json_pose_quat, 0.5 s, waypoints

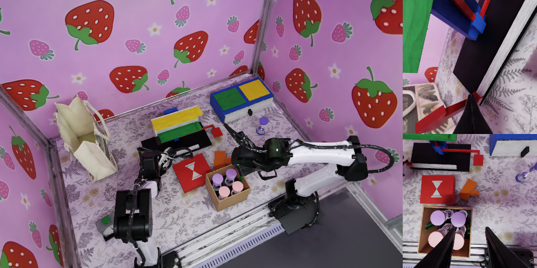R 177 -144 192, 51 4 -86, 2 -100 -3, 50. L 414 150 57, 77 -21 -60, -64 -36 -68, 0. Camera -185 196 1096, 50 -24 -83, -43 -90 -1
{"right": {"position": [0.177, -0.144, 0.192], "rotation": [0.018, -0.964, -0.006, -0.266], "gripper": 0.050}, "left": {"position": [0.414, 0.150, 0.057], "rotation": [0.165, -0.713, 0.542, -0.414], "gripper": 0.000}}

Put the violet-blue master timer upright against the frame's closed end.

{"right": {"position": [0.240, -0.183, 0.182], "rotation": [0.008, -0.934, 0.052, -0.352], "gripper": 0.049}, "left": {"position": [0.387, 0.178, 0.095], "rotation": [0.157, -0.713, 0.543, -0.415]}}
